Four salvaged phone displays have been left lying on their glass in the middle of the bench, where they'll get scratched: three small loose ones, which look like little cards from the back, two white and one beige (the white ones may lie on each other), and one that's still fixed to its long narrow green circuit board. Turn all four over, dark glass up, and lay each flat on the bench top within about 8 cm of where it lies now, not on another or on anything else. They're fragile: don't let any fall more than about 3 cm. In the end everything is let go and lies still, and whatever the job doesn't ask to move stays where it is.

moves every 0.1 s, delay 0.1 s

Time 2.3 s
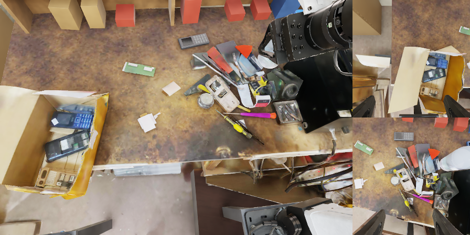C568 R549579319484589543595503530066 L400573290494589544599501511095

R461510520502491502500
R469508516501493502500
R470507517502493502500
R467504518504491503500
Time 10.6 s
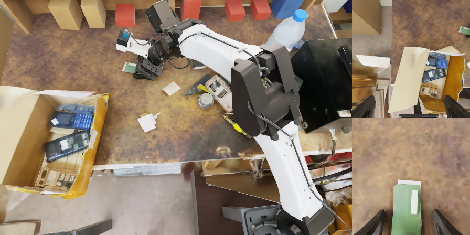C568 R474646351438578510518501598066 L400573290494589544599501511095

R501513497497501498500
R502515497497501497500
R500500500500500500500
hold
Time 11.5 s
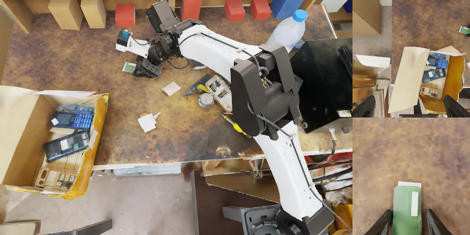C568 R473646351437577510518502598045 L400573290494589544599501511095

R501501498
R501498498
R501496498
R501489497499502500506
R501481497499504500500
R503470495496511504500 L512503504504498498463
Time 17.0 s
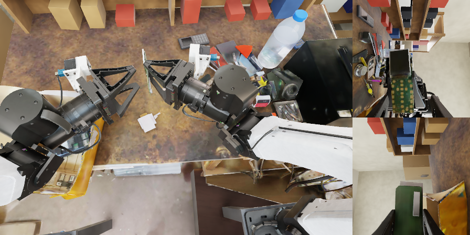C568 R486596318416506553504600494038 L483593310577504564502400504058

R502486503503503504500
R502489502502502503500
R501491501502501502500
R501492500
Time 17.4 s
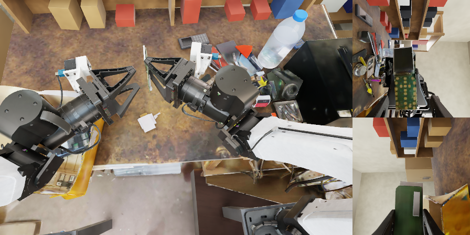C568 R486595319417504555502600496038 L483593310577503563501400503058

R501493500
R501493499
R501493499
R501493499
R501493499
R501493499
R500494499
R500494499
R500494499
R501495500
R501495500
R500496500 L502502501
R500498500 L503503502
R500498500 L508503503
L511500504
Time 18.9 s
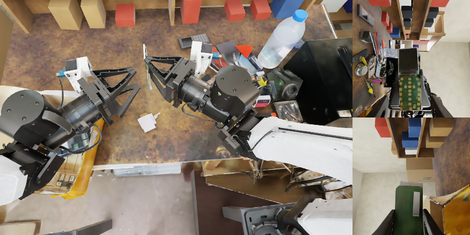C568 R486594319417502556501600497038 L483594310577504563502400504058

L510496503
L511491503503499498500
L512486504504499498500
L513486505504499498500
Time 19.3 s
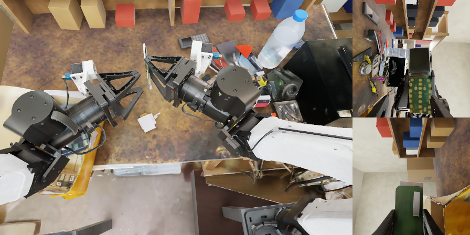C568 R486593319417502556500600498038 L485597311578506563503400506058

L510487505503499498500
L509488504503498498500
L509489504503498499500
L508489504503499499500
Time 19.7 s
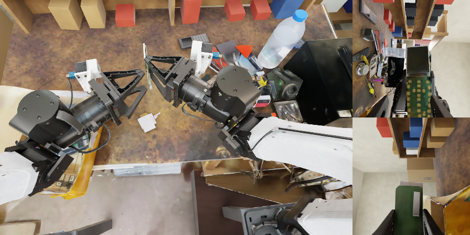C568 R486593319417502556500600498038 L487597311578505563502400506058

L506489504503499499500
L504490503503499499500
L504490503
L504490503
L504490503
L505490503
L504490503
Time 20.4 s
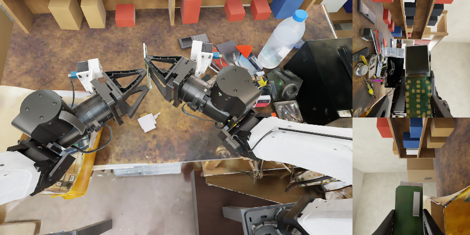C568 R486593319417502556500600498038 L487596311577505563502400505058

L504492502
L503494502
L503494502
L503494501
L503493501
L503493501
L503493501
L503493501
L503493501
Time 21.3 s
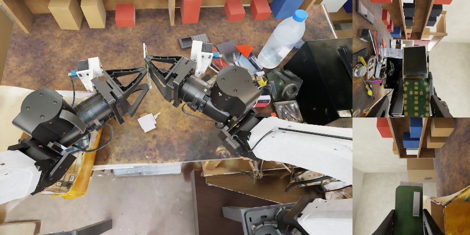C568 R486593319417502556500600498038 L488596312577504564502400504058

L502495501
L501497501
hold
hold
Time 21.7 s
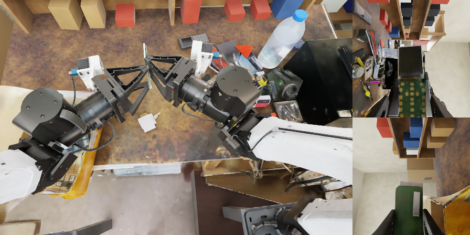C568 R486593319417502556500600498038 L488594312577503564501400503058

L501498500500500500475
L502497500500500500475
L501498500500500500487
hold
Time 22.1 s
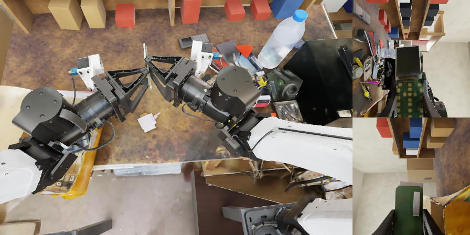C568 R486593319417502556500600498038 L489594312577502564501400503037

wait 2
L501499500500500500507
hold
R500500500499500500520
R500500500499500500520
R500500500499500500512
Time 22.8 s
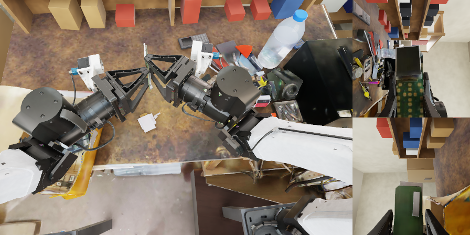C568 R486593319417502556500600498051 L489594312577502564501400503037

hold
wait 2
R503500500 L498502500499499502500
R506500501 L495502500498498503500
R514499501 L492502503496495508500
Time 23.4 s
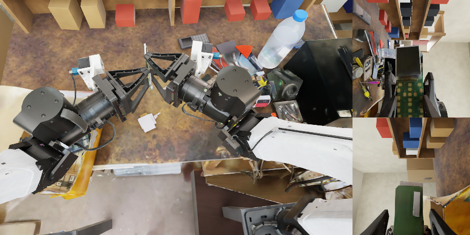C568 R486594319417502556501600497057 L489594312577504564502400504037

R521498500 L490500504496493512500
R531494500500495500500 L488501509495491517500
R537489499501490501500 L488508512493490521500
R540487494501483501500 L487519515490490524500
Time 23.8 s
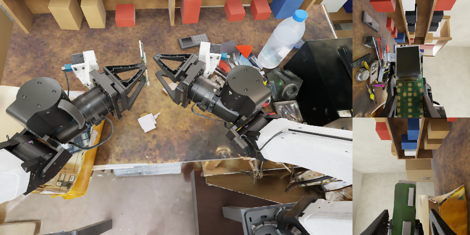C568 R493594319417503555501600496057 L487593314572513569511401508037

R538488487500477501500 L486526516489490526500
R533489481500475500500 L485529517488491527500
R530490477500474500500 L485531519488491528500
R523490477500476500500 L486536521488493529500
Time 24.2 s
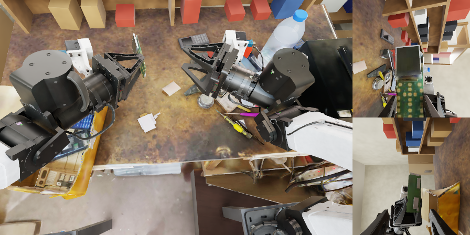C568 R507590320410501543500600497057 L484594321560532573530406516037

R519489479500480500500 L486541520487493530500
R509489484501485500500 L485542519487495530500
R504488488502490501500 L485540519487496530500
R501489493503494501500 L485539518488497529500
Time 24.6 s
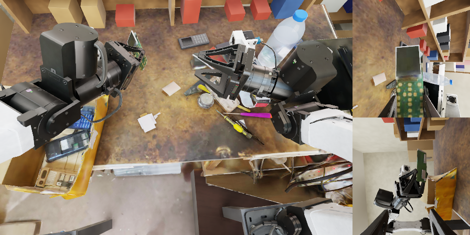C568 R512590316404502528500600495057 L482601329545552573551418527037

R502490497503497500500 L485540517488497529500
R503491499 L484542515488498530500
R503491501 L484542514487499530500
R503490501503500501500 L485542512487500530500
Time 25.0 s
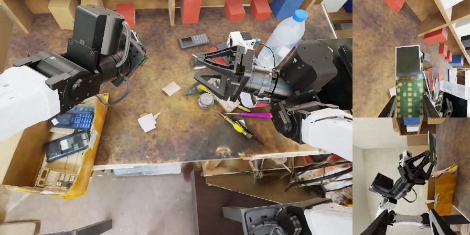C568 R512590314403502524501600494057 L481609337528567568569436535037

R503490502504500501500 L485543510487501530500
R503490502504500501500 L485545507487502530500
R503490502504500501500 L485547505486502530500
R503490502504500501500 L485547502486503530500
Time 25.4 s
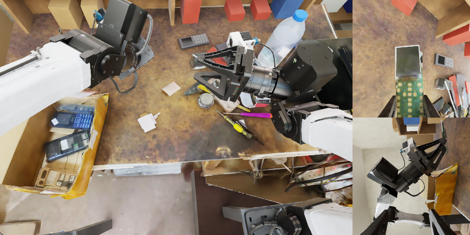C568 R512590314403502524501600494057 L480619344510578562582459539037

R503489502504500501500 L485545500487503528500
R503490502504500501500 L485536495489502523500
R502491501503500500500 L485531493490502520500
R502493500 L486526493491502518500
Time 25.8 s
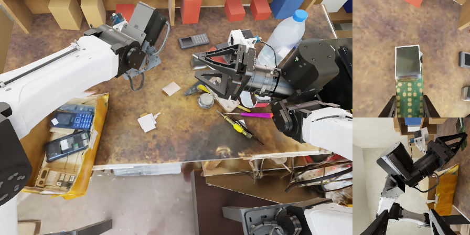C568 R512589314403501524500600495057 L479630347495584554590481539037

R502494500 L488524495492502516500
R502496500 L489525494492502515500
R501497501 L488522493493501513500
R501498501 L489520492494500510500
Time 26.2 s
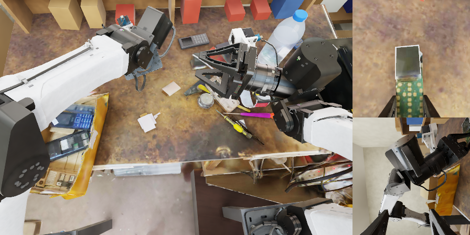C568 R513588314403501524500600496057 L478634347487585551593492537037

R501498501 L490518493495500508500
R501498501 L491518494496500507500
R501498501 L492517494496500507500
R501498501 L492517494496499506500
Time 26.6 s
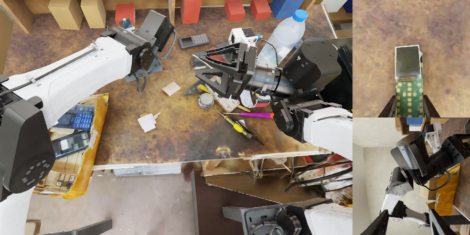C568 R513588314403501524500600496057 L477637347484586549593496537037

R501498501 L492517495497499505500
R501498501 L493515495497499505500
R501498500 L493514495497499505500
L493514495497499505500
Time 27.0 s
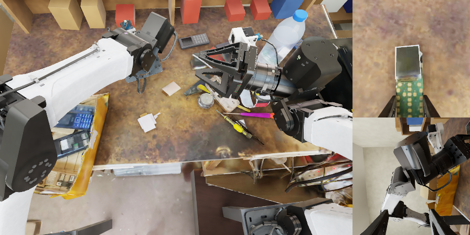C568 R513587314403501524500600496057 L477638347484586549593497537037

L493513495497499505500
L493512495497499505500
L493512495497499504500
L493512495497499504500
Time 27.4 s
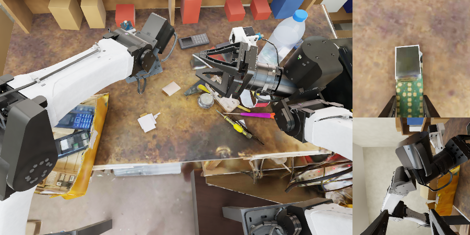C568 R513587314403501524500600497057 L477638347483586549593497537037

L493512495497500504500
L493512495497499504500
L493512495497499504500
L493512495497499504500
L493512495497499504500
L493512495497499504500
L493511495497499504500
L494509495498500504500
L495505496498500503500
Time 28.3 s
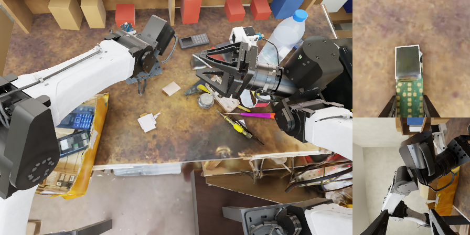C568 R513587314403501524500600497057 L476640346482586548593499537037

L496503496
L497503496
L497503496
L497503496
L497503496
L497503496
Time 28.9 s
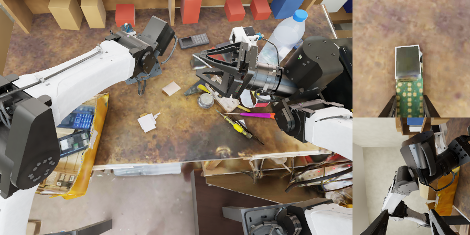C568 R513587314403501524500600497057 L476640346481586548593500537037

L498503497
L499502498
L499502498
L499502499
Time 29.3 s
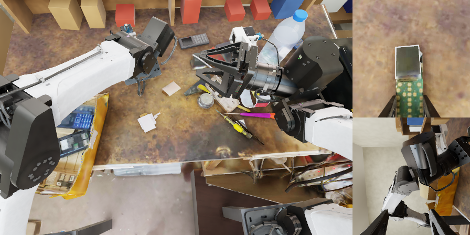C568 R513587314403501524500600497057 L475641346480586547593501537037

L499503499
L500505499
L500507499
L500508499
L500509500
L501510501
L502510502
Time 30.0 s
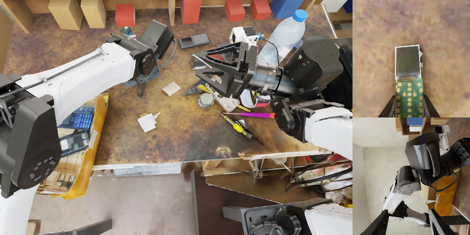C568 R513587314403501524500600497057 L475643345479587546593503537037

L502511502
L502511502
L502513501
L502516500
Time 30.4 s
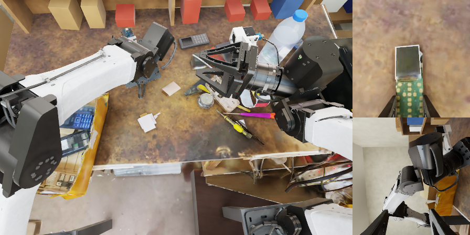C568 R513587314403501524500600497057 L475644346479586547593502537037

L501518499
L501520497
L501522496497501499500
L500500500500500500500
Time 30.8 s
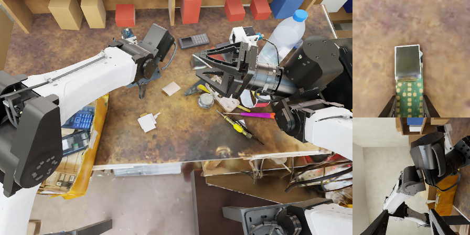C568 R513587314403501524500600497057 L475644347478584549593502538037

hold
hold
hold
L500501500500500500514
L500501500500500500513
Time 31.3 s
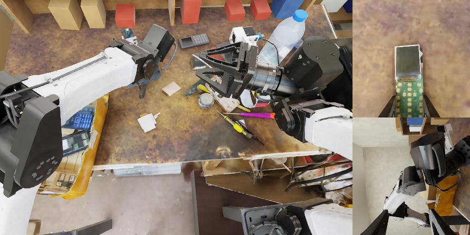C568 R513587314403501524500600497057 L475644347478584550593502537039

L500501500500500500508
hold
hold
hold
hold
L500500500
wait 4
L502489492498500498500
L503478483496499497500
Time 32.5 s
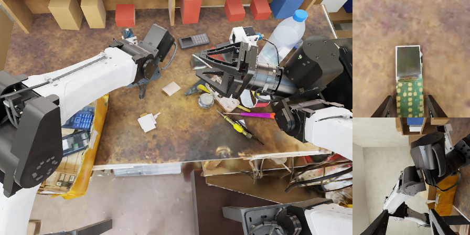C568 R513587314403501524500600497057 L475644347478584549593502537049

L507473470495499496500
L511468461495498494500
L513465458496498492500
L514469457496497491500
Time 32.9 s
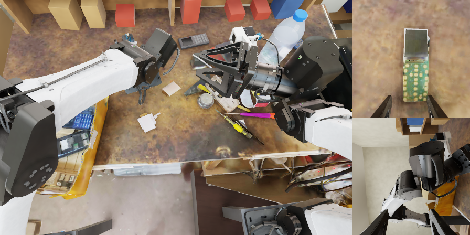C568 R513587314403501524500600497057 L475642338477587544593506537049

L512475456496497492500
L511481457496496493500
L511485455495496493500
L512486455495495492500
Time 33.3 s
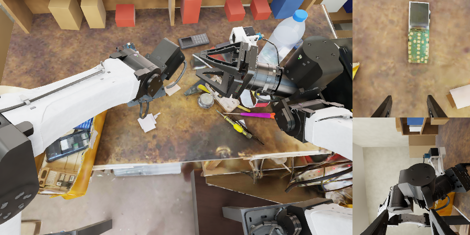C568 R513587314403501524500600497057 L479638325479589540592504538049

L510486456496495492500
L510488460496495493500
L509490465497495493500
L508492470497495494500
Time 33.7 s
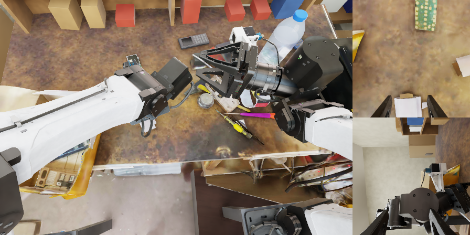C568 R513587314403501524500600497057 L482638312481592535592504539049

L505493474497495494500
L505491481497496494500
L504491484497496494500
L504491487498496495500
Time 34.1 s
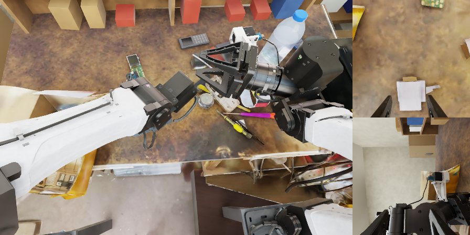C568 R513587314403501524500600497057 L483640306481593532591505541049

L503493487498497495500
L504493486497497496500
L503493488498497495500
L504493491499497495500
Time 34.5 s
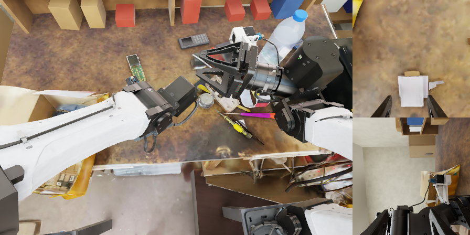C568 R513587314403501524500600497057 L483641303481593530590505543049

L503495492499498496500
L504493494499498495500
L505491496500499495500
L505491496500499495500
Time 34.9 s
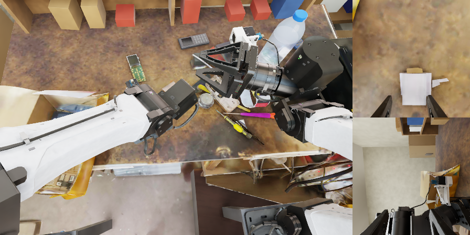C568 R513587314403501524500600497057 L483642301480594529590506544049

L504490497500499495500
L504490497500499495500
L505489497500499495500
L504489497500499496500
L504489497500499496500
L504489497500499496500
L504489497500499496500
L504489497500499496500
L504489498500499496500
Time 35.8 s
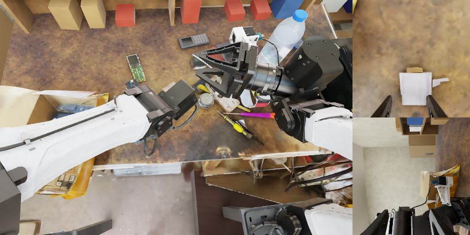C568 R513587314403501524500600497057 L483643301481594528590505544049

L503491498500499497500
L501495498
L500498498
hold
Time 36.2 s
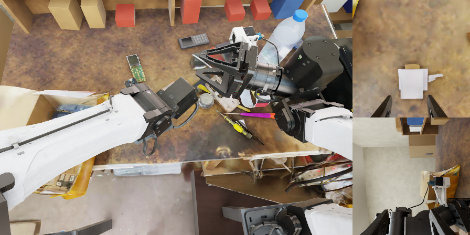C568 R513587314403501524500600497057 L484640301484594529590502544049

hold
L501501499
L503504499
L503505499
L504507499
L504510499
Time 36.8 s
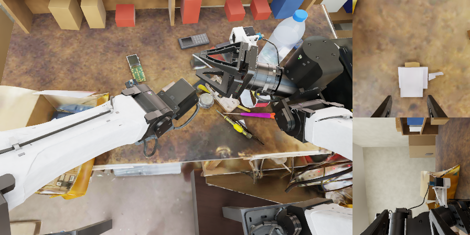C568 R513587314403501524500600497057 L485641300484594528590502544049

L504510499500501500500
L503512500
L501513500
L500514500
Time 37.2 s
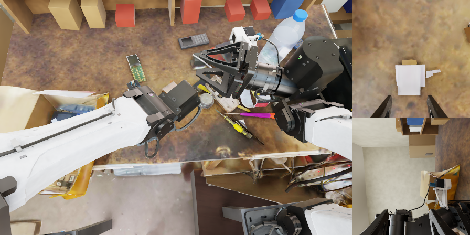C568 R513587314403501524500600497057 L486641300485594529590501544049

L500515500
L499517500
L498519499498500502500
L498520498497500503500
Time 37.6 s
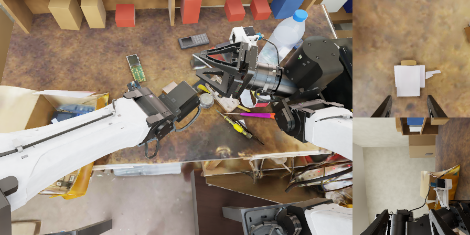C568 R513587314403501524500600497057 L486641300485594530590500544049

L497521498497500503500
L497522498497500504500
L497522498497500504500
L497522498497500504500
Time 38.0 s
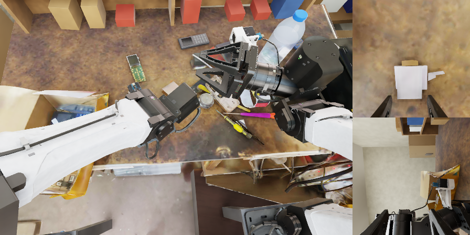C568 R513587314403501524500600497057 L486643300484595528590502544049

L497522498497500504500
L497521498497500503500
L497521498497500503500
L500500500500500500500
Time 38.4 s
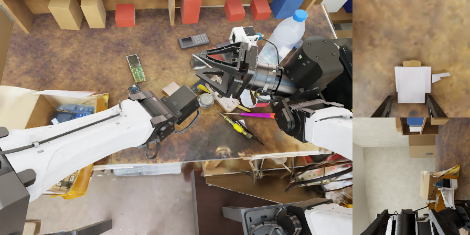C568 R513587314403501524500600497057 L485645299483595527590504544049

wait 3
L501501501500500499482
L501501503501500498482
L501501503501500498490
L501501503
